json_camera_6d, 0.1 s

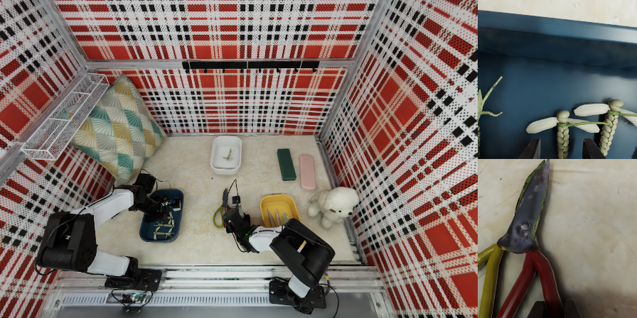R -22 256 910, -21 -12 97, 98 -10 20, 13. L -323 251 892, 31 55 78, 14 78 -61, 29. Camera 892, 0 -61 -79
{"right": {"position": [-0.022, 0.256, 0.910], "rotation": [-0.071, -0.987, -0.141, 0.976, -0.099, 0.196], "gripper": 0.013}, "left": {"position": [-0.323, 0.251, 0.892], "rotation": [0.940, -0.297, -0.167, 0.140, 0.783, -0.606], "gripper": 0.029}}

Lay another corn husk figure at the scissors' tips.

{"right": {"position": [-0.022, 0.256, 0.910], "rotation": [-0.071, -0.988, -0.141, 0.976, -0.098, 0.197], "gripper": 0.000}, "left": {"position": [-0.323, 0.253, 0.893], "rotation": [0.941, -0.295, -0.165, 0.138, 0.781, -0.609], "gripper": 0.029}}
